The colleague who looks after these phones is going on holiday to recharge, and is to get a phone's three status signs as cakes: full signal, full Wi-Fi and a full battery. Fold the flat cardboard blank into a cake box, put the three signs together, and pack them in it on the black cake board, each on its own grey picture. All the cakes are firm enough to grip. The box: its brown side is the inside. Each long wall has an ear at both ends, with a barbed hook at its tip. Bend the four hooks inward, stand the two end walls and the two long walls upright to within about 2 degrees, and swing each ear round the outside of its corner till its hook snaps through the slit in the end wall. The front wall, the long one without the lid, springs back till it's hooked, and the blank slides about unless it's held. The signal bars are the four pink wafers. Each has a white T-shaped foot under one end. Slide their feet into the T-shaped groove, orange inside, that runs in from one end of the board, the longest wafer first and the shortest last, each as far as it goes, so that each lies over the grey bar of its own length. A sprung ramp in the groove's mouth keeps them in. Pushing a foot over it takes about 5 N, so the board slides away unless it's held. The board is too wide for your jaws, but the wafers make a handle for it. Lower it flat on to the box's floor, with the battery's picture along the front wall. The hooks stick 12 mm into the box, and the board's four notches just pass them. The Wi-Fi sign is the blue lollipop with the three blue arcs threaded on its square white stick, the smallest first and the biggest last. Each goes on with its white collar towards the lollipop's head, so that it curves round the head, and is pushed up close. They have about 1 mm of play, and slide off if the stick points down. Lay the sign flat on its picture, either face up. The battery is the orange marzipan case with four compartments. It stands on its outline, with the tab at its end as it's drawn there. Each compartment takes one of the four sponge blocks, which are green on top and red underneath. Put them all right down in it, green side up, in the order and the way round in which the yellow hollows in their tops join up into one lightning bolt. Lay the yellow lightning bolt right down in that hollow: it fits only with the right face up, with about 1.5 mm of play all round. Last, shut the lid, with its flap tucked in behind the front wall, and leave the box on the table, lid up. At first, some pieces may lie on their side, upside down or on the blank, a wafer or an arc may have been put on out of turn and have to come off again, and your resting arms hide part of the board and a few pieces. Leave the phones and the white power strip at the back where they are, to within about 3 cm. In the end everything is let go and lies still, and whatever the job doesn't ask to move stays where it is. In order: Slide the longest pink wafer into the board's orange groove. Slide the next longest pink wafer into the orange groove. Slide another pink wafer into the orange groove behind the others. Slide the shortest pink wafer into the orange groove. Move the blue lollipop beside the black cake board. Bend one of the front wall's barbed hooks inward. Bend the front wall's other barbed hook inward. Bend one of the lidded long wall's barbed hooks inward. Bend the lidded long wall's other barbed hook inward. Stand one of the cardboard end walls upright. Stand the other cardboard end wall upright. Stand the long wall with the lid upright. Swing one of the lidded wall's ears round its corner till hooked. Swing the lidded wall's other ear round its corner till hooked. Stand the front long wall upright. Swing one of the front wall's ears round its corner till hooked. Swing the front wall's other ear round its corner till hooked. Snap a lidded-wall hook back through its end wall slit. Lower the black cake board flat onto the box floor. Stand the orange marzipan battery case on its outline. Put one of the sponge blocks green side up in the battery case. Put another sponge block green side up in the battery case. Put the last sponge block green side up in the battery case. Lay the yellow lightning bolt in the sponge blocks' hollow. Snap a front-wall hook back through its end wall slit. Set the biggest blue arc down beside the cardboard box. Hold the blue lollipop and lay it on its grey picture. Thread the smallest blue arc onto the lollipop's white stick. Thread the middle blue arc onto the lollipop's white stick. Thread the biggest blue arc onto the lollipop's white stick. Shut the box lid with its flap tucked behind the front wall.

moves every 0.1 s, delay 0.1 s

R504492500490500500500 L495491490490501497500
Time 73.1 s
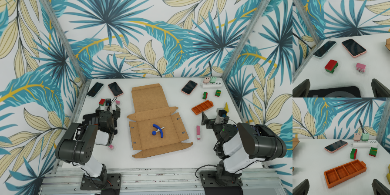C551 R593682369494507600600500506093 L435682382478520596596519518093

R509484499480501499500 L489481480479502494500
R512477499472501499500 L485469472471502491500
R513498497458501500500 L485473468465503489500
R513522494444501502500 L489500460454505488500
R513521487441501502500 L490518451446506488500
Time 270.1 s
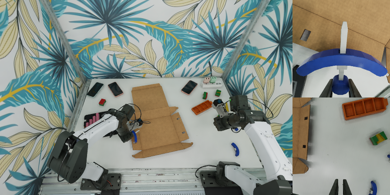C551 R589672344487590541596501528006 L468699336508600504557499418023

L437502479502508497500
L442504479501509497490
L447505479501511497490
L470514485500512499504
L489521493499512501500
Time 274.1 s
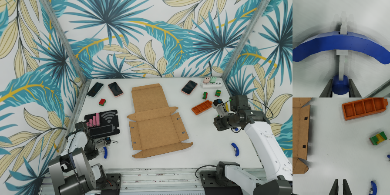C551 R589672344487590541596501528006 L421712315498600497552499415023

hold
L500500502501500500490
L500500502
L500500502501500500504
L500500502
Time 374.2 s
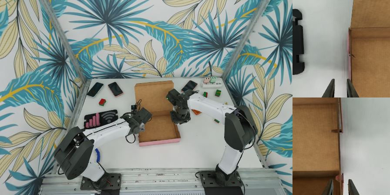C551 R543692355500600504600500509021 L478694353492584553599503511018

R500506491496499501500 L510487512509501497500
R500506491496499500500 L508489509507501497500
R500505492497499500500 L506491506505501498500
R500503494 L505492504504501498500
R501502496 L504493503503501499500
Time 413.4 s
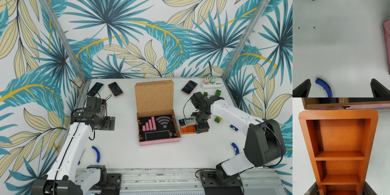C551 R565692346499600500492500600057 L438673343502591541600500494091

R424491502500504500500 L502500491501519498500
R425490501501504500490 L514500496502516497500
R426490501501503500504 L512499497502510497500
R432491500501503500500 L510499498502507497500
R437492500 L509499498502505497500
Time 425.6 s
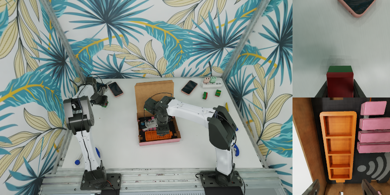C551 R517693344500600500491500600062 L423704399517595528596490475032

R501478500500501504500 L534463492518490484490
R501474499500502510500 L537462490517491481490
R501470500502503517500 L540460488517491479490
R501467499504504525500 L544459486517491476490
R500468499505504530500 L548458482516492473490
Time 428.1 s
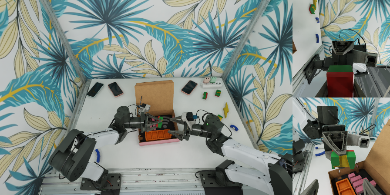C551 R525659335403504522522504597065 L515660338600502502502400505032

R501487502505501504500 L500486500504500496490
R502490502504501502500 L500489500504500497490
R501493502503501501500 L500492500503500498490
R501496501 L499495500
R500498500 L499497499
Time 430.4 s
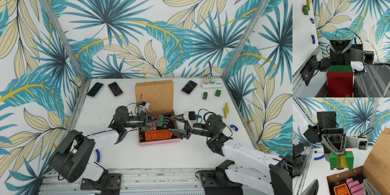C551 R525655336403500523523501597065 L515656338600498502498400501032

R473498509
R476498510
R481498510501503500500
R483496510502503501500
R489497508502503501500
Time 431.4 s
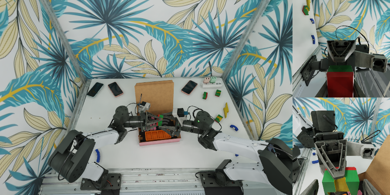C551 R514655339403501523523501597065 L515656338600498502498400501032

hold
hold
R500500500500500500473
R501501500500500500473
R500501500499500500486
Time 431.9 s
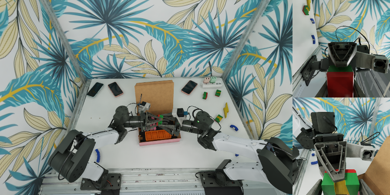C551 R514654339403500523523500597049 L515656338600499502499400501032

R500501500499500500493
R500501500499500500493
R500501500499500500493
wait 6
L500500499500500500514
L500500499500500500514
L500500499500500500511
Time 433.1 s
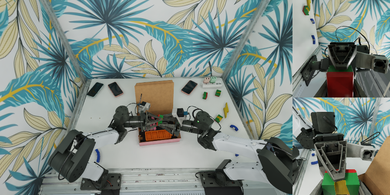C551 R514654339403500523523500597045 L515656338600499502499400501039

hold
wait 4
L486501500
L472501500
L463502498
L462501492
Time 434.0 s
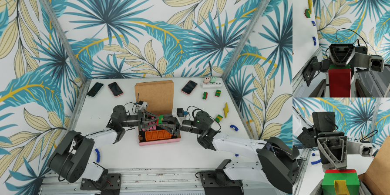C551 R514655339403501523523501597045 L510656341600499505499400500044

L476501489499504501500
L489502489498505501500
R501516492494502485490 L484507499503494505500
R501532485488504470490 L473512511509482510500
R502546478483506456504 L458515519516472518500
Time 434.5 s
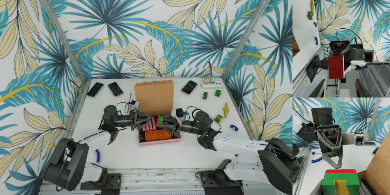C551 R513656338403507524524503597045 L501655341600500508500400497044

R504559477480508447500 L452522523517467524500
R511577477476510441490 L444534524515467534500
R518586475475511438490 L438542523512467542500
R524581476477511440504 L432543517509473550500
R526569477479510444500 L428543507506478556500
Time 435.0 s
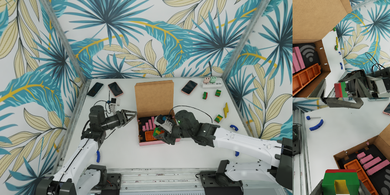C551 R509672328425563521533507594045 L480657350584521550537410477044

R527555479482510450490 L426544496499487560500
R526546479484509455490 L425545485493493563500
R525540479485509459504 L426542474486502563500
R523535478485508461500 L427541467481508562500
R521536482488506468500 L435536462477512554500
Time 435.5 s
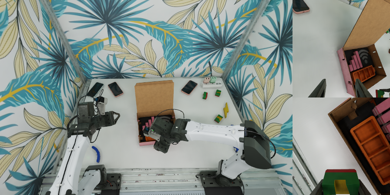C551 R512692321474596508544505590045 L453665352542565563589458485044

R520538485491505475490 L443530459475515546500
R520527490494503484490 L463521466480512531500
R515513494496502490504 L479514475486508518500
R511504495498501494500 L491509482491505509500
R511503495498501494500 L495505488494502505500
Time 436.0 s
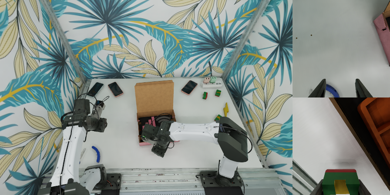C551 R514702318494600501549502587045 L437672343513589544597497477044

R510503496498500494490 L497503492496501502500
R511503495498500494490 L498502494497500501500
R509503496498499495504 L499502496
R506502497498499497500 L499501497
R503502498
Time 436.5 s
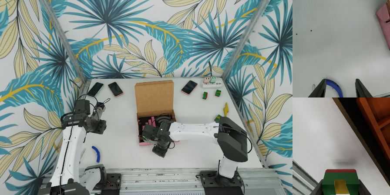C551 R516703317498600500550501587045 L436673341511591541597499475044

R501501499499500499490
hold
R499500500500500500504
R498499500
R498498500
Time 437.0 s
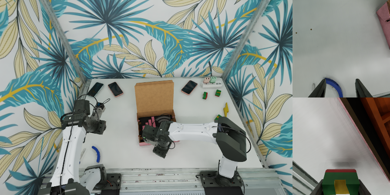C551 R517703317500600499550500587045 L436673340511591540597499476044

R498499500500500501490
R498498500
R498499501500500501504
R498499500
R498499500
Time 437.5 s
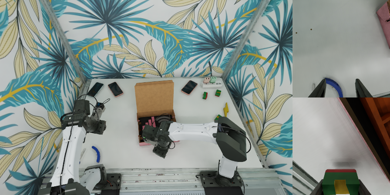C551 R517703317500600500550501587045 L436673340511591540597499476044

R499499500500500501490
R498507501501499501490
R497515501502498501504
R498519501
R501522500
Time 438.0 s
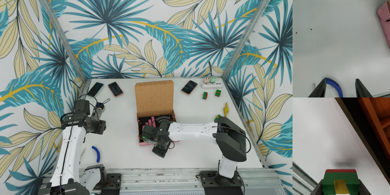C551 R515704317498600500550501587045 L436673340511591540597499476044

R504517500500498498490
R504511500
R505508500501499498504
R506507499
R507507499
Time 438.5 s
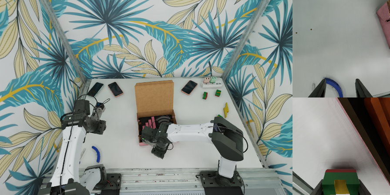C551 R514707317497600501549501587045 L436673340511591540597499476044

R507507499500499497490
R506506499
R504504500500499498504
R503502500
R502501500500500500490
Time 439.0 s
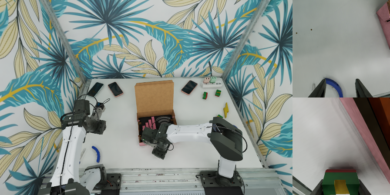C551 R516709317499600501548500588045 L436673340511591540597499476044

hold
R500500500500500500504
hold
R499498501
R499498501500500501490
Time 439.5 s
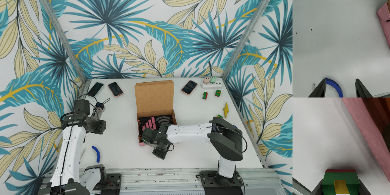C551 R517709317500600501548499588045 L436673340511591540597499476044

hold
R499498501500500501504
hold
R499499501500500500490
R499499501500500501514
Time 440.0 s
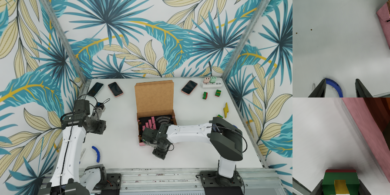C551 R517709317500600501548499588045 L436673340511591540597499476044

R499499501500500500512
R499499500500500500508
hold
R498499500
R498499501
R498499501
hold
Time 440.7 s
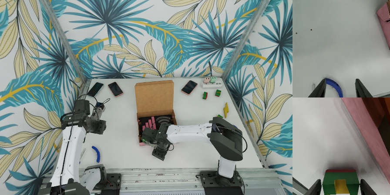C551 R516709317500600501548499588057 L436673340511591540597499476044

R500491500
R500482500
R501475499
R502470499
R506466497499501500508
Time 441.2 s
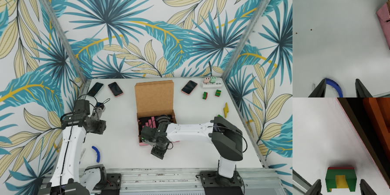C551 R515706318499600501548500588057 L436673340511591540597499476044

R507462496499502500508
R509482495498502500512
R509502495498503499508
R509511495498503499500
R508510495498502498500
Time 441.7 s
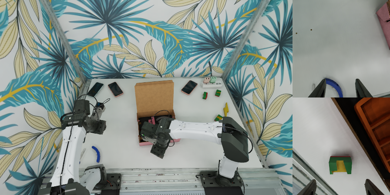C551 R515697318499600501548500588072 L436673340511591540597499476044

R504505497
R502503497
R502503497
R502503497
R503503498
R503503498
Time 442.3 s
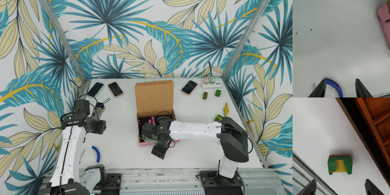C551 R516699317500600501549500587072 L436673340511591540597499476044

R502502498
hold
hold
hold
R501508500
R501516500500498500500
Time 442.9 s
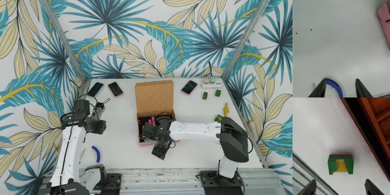C551 R517699317500600500549500587072 L436673340511591540597499476044

R500520500
R498520501
R497518502
R497518502
R498512502
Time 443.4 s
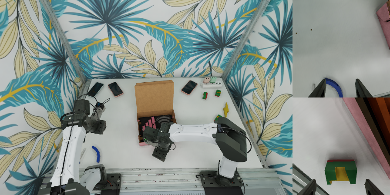C551 R518706316500600500549500587072 L436673340511591540597499476044

R498508502
R499505501
R499504501
R500504500
R501504500
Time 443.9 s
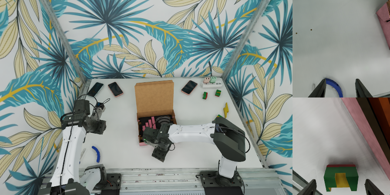C551 R517707316499600500549500587072 L436673340511591540597499476044

R501502500
hold
hold
hold
R500500500500500500483
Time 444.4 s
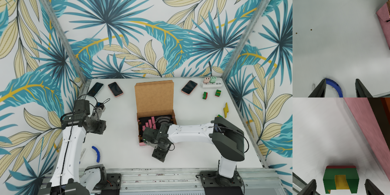C551 R517708316500600500548500588072 L436673340511591540597499476044

R500500500500500500483
R500500500500500500491
hold
hold
hold
R500500500500501500483
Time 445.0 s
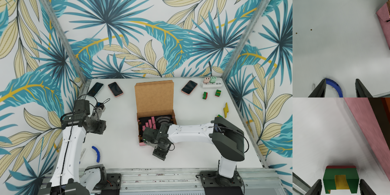C551 R517708316500600500548500588055 L436673340511591540597499476044

R500500500500501500483
R500500500500500500491
R500500500500500500494
R500500500500500500494
R500500500500500500494
R500500500500500500504
hold
R500481500
R500461499
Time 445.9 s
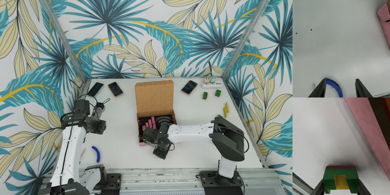C551 R517708316500600500548500588045 L436673340511591540597499476044

R498443502
R497430504
R495442519501489502500
R496459532500476500500
R496477543500467498500
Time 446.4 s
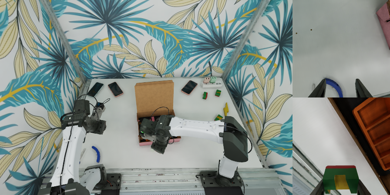C551 R514691321497600501544501590045 L436673340511591540597499476044

R494489545499462496500
R492493541499460496500
R490490539500461498500
R493499527500468499500
R496510517500476499500
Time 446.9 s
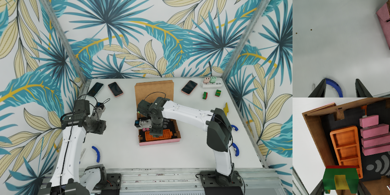C551 R509688340499600500508500600045 L436673340511591540597499476044

R499511506499484499500
R498506502500490500500
R498501500500494500500
R498499500500496501500
hold
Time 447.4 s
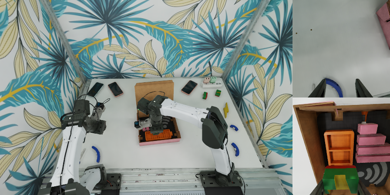C551 R509691343500600499492501600045 L436673340511591540597499476044

hold
R499499499
R499498499
hold
hold
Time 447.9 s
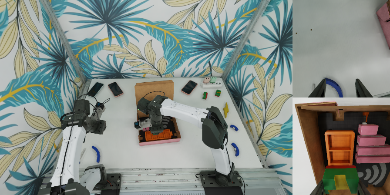C551 R509691343500600499490501599045 L436673340511591540597499476044

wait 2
R501501499
R502503498
R502510498
R502515498
R500517500
R498517501
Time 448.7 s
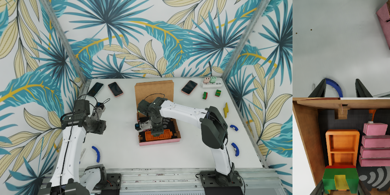C551 R510695342501600498490503599045 L436673340511591540597499476044

R497515502502501502500
R497513502
R498508502
R498505502
R499503501
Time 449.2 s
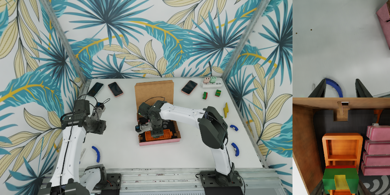C551 R510699342500600499490501599045 L436673340511591540597499476044

R501503500
R502503499
R502503499
R501502500
hold
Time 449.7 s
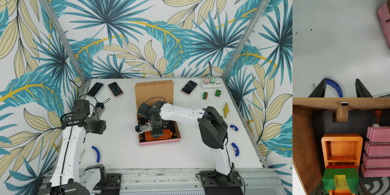C551 R510700342499600499490501599045 L436673340511591540597499476044

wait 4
R499500501500500501500
R500502501
R500504500
R500506500
R499507500
R498509501
R499511500
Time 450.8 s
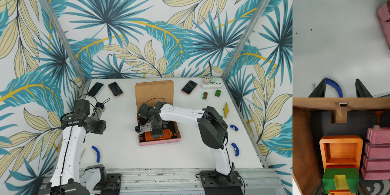C551 R509702342498600499490500600045 L436673340511591540597499476044

R499509500
R500507500
R500504500
R500504499
R500504499
R500503499
R501503499
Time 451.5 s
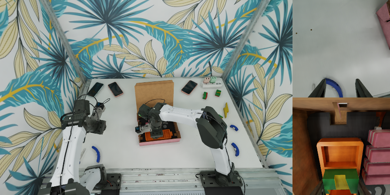C551 R509703342498600499490500600045 L436673340511591540597499476044

R501502499
hold
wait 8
R500501499500500500514
R500501499500500500507
hold
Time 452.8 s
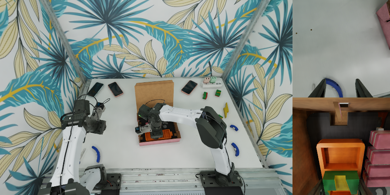C551 R509704342499600499490501599052 L436673340511591540597499476045

R498497502
R498497503
R498497503
R498497503
R498497503
R498497503
R499490503
R499482502
R500469501
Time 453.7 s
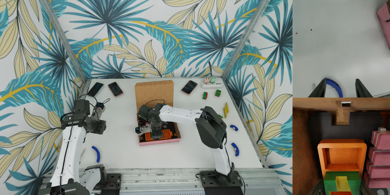C551 R509704342498600499490501599052 L436673340511591540597499476045

R502459499
R504466498
R506477497
R508487495
R506489496
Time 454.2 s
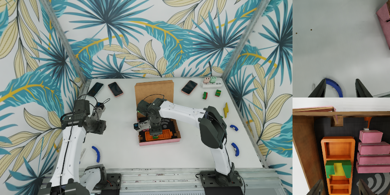C551 R508696343498600499490501599052 L436673340511591540597499476045

R504489498
R503489499
R502490499
R501492499
R500496500
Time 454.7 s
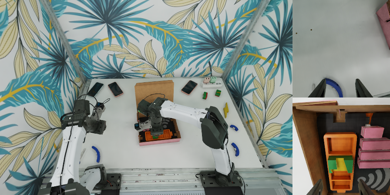C551 R509694343499600499490501600052 L436673340511591540597499476045

hold
R500502499
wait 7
R505491502500502500500
R510481504500505501500
R529481511501513501500
R544482519503521503500
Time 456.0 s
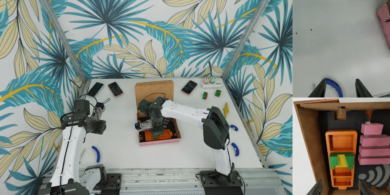C551 R510692342499600499492501600052 L436673340511591540597499476045

R565487527504531504500
R574493531505537504500
R575497534506541505500
R572498537507543505500
R569499542508545506500
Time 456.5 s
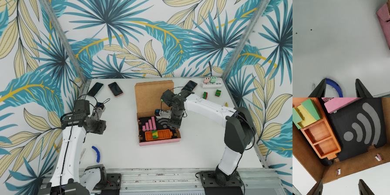C551 R538687352496600503535498594052 L436673340511591540597499476045

R568500547508547506500
R564502552508547505500
R562503557508547505500
R558506561508545505500
R556508568508544505500
